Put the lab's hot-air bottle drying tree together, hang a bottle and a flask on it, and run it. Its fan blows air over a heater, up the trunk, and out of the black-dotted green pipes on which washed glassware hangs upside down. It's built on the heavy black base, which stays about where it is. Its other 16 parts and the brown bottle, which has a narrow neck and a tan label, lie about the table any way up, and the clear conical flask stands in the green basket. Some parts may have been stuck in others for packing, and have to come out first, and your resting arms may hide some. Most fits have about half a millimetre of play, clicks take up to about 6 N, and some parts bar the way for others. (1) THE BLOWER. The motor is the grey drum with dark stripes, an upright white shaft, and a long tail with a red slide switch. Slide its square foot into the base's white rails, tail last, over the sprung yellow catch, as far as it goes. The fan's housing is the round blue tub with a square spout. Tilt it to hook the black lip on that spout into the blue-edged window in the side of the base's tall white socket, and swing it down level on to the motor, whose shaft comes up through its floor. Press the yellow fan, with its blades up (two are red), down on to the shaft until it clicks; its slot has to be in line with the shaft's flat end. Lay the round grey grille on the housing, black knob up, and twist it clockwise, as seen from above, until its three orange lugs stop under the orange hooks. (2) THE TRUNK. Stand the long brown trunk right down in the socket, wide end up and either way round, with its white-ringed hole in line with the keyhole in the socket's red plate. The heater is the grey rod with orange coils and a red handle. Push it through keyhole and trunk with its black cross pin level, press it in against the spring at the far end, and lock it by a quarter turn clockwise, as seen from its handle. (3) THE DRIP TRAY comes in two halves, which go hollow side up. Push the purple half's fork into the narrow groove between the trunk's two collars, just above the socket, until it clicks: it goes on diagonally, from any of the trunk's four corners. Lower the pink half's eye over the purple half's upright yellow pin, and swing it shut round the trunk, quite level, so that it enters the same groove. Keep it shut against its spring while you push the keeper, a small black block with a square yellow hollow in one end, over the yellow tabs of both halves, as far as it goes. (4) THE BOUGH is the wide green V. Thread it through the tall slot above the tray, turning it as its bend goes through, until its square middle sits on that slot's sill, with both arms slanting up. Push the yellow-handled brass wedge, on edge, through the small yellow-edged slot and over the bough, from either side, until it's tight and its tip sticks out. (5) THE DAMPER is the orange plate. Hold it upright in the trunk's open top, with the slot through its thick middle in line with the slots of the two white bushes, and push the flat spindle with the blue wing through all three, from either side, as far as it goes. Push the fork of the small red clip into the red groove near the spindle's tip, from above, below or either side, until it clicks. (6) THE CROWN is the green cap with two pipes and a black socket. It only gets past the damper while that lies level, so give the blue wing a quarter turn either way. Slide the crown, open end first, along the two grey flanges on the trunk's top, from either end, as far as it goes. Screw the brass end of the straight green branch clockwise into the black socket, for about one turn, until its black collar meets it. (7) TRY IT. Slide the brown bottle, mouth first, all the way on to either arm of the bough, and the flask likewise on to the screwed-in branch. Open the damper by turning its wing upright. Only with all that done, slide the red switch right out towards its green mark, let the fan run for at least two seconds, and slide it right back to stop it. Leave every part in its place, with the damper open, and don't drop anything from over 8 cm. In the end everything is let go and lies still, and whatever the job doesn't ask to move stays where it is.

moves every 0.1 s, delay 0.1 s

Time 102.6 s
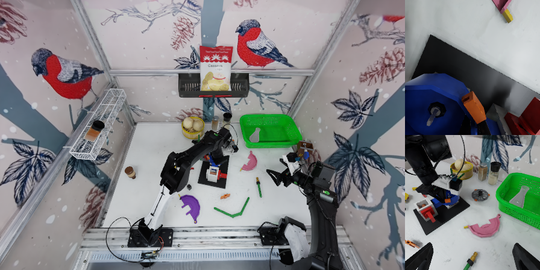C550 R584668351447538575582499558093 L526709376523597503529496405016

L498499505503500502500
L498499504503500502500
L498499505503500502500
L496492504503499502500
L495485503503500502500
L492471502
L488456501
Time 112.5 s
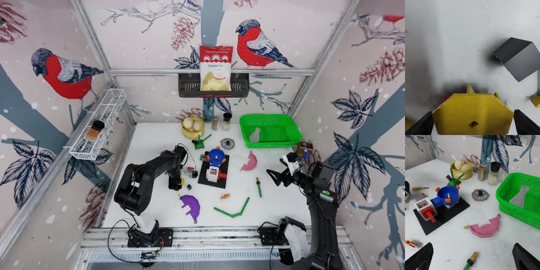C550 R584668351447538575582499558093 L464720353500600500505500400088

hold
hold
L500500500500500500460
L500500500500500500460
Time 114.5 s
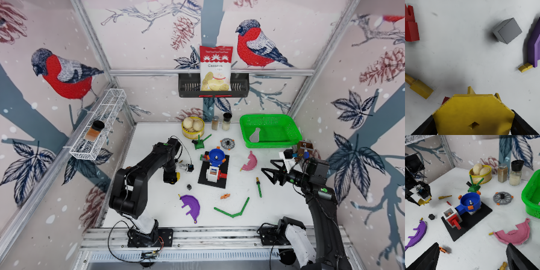C550 R570663347429534562570529565075 L461704354506600497508496400075

R475479495492493516493 L524464488491491483490
R473477495492493518493 L528464484489489480490
R467473493491491520490 L533459485487486477490
R466473493490490522493 L536458485486485476490
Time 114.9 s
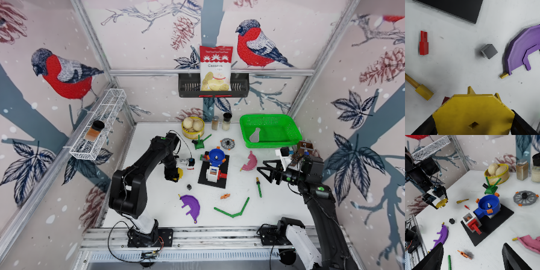C550 R561658346419526552558545567064 L468694353523597491515487402075

R466476494488490523490 L537458484485485475490
R466478494487490523493 L538459483484485475490
R467477494487491523490 L538459484483485474490
R468474495488491523493 L539457485483485474490
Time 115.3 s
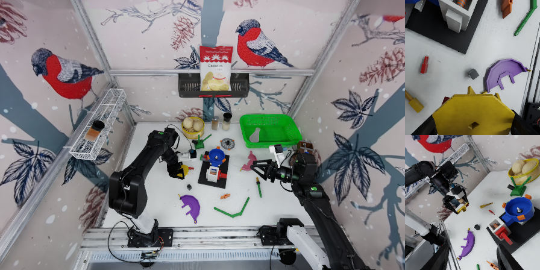C550 R550654343409514539538565566051 L477684350544588485523472407075

R468473495488492523490 L539456486483484474490
R469472496489492523493 L539455487483484474490
R469471497489493523490 L539453487484485473490
R470470499490494523493 L540450488485485473490
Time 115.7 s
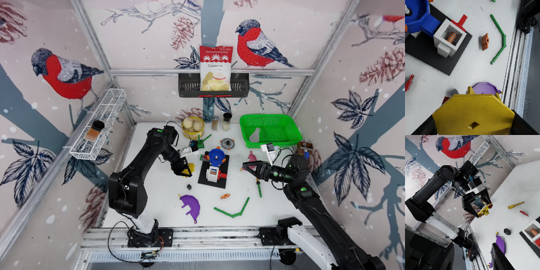C550 R540650340404501527518578560040 L485677348561576481529456415075

R471468498490495524490 L540446488487486472490
R472467498490496524494 L541443488489486471490
R484471499495499519500 L540443488489486471490
R495477502498502513500 L539445489488486471490
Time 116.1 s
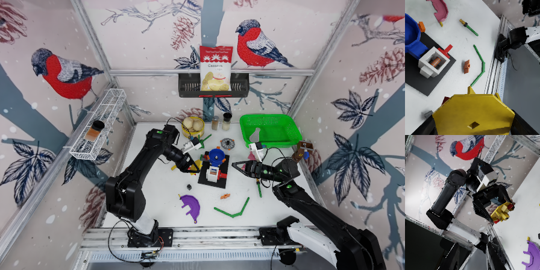C550 R529644338403486519496587549031 L497665345581557484529438428075

R503484504501504509500 L534451492489489475490
R503490504501504506500 L529456495492491478490
R503494504501504504500 L524459498494493480490
R502497504500503502500 L522462497495494481490
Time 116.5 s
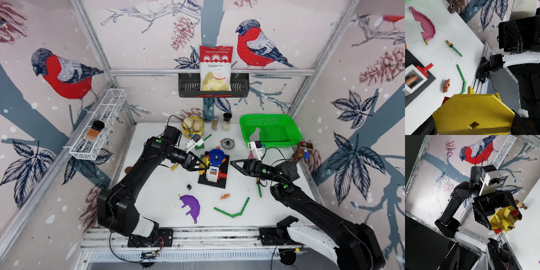C550 R529641339404481520493587549031 L503658343590543489527427437075

R502499504500503501500 L521461496496495482490
R501500502 L521459495497495482490
L520458495498496482490
L519458496498496482490
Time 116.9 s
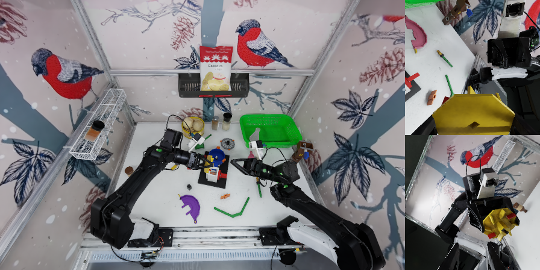C550 R530641340405480522493587549031 L509652342595530494522419446075

L518459496499496483490
L516461496500496485490
L513462495502497486490
L508467497504497489490
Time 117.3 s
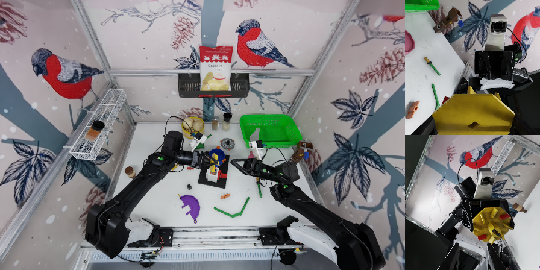C550 R530641340405480523493587549031 L514647342598520497516414452075

L507470497504497490490
L507472496504498491490
L507473495504498491490
L507473495504498491490
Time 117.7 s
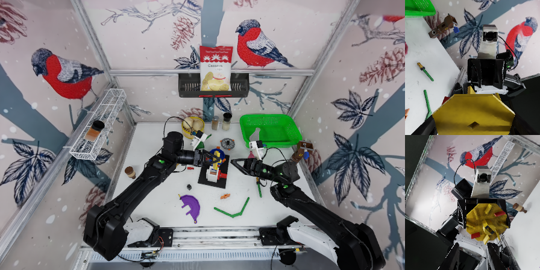C550 R530641340405480522493587549031 L516645342599516499513412455075

L506473494504497491490
L504475494505498492490
L502476494506499493490
L500478495506500494490
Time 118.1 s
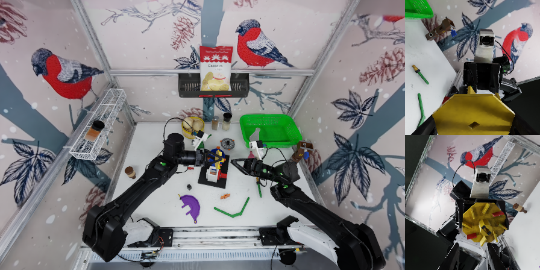C550 R530641340405480523493587550031 L517643342599513501512411456075

L500480494506500495490
L500481494506500496490
L500481494507500496490
L500483494506501496490
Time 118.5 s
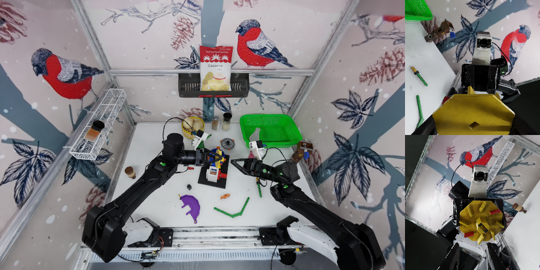C550 R530641340405480523494587550031 L517642342599511502511411455075

L500487497505501497490
L500493499503500498490
L500497500
L500498499
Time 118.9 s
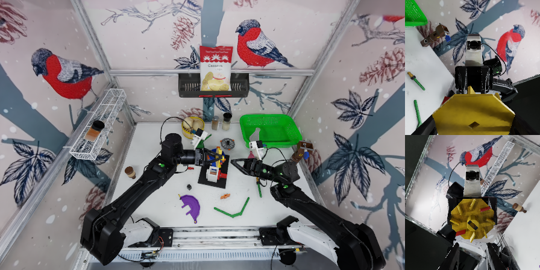C550 R530641340405480523494587549031 L517639341600508502508413451075

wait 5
R490496502501499500500
R483494504
R481492506502500501500
R482489509503502501500
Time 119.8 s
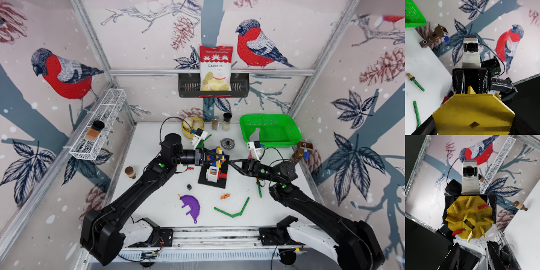C550 R525642339404481519493587549031 L517638341600508502508413451075

R486487509503503502500
R487487509503503502500
R489488509502503502500
R490489509502503502500
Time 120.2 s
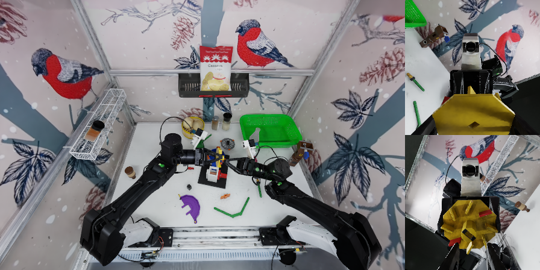C550 R522641340404481519493586550031 L517638341600508502508413451075

R491489508502503502500
R490489507502503501500
R490489507502502501500
R493490507501502501500
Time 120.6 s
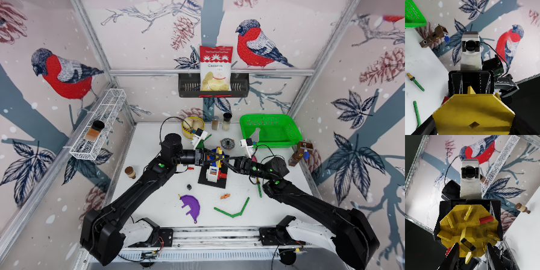C550 R519639341404481519493586551031 L517638341600508502508413451075

R496493507
R497494506
R497494505
R498493505
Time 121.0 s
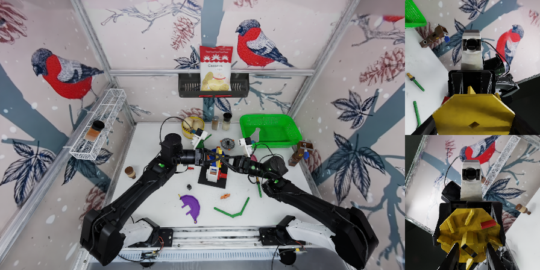C550 R519639341404481520493586551031 L517638341600508502508413451075

R498493505
R498494504
R499497503
R499499501
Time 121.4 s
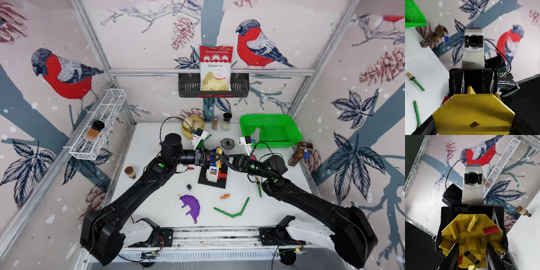C550 R518638342404480521493586551031 L517638341600508502508413451075

hold
hold
hold
R500499500501500501469
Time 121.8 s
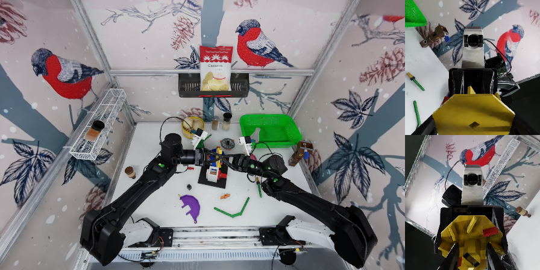C550 R518638343404480521493586551025 L517638341600508502508413451075

R500499499501500501469
R500500500500500500483
R500500500500500500483
R500500500500500500483
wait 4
L500500500500500500514
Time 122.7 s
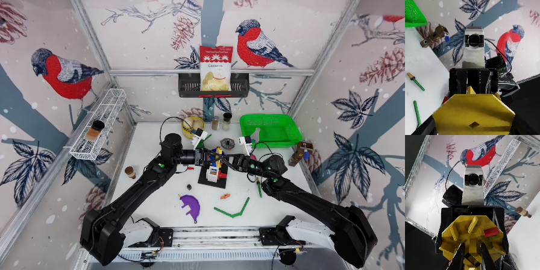C550 R518638343404480521493585551018 L517638341600508502508413451075

L500500500500500500514
L493500500500500500513
L485499500
L479499499
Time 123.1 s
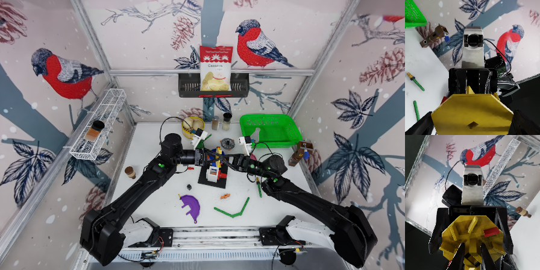C550 R518638343404480521493586551018 L516638340600508502508413451088

L478501499
L481504498
L485506498
L487506499
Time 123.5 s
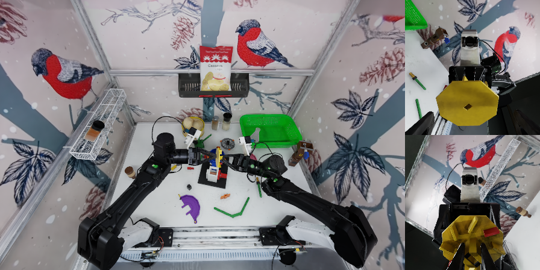C550 R518638343404480521493586551018 L509636341600507503507414450088

L488505499
L489505499
L489504499
L490504499
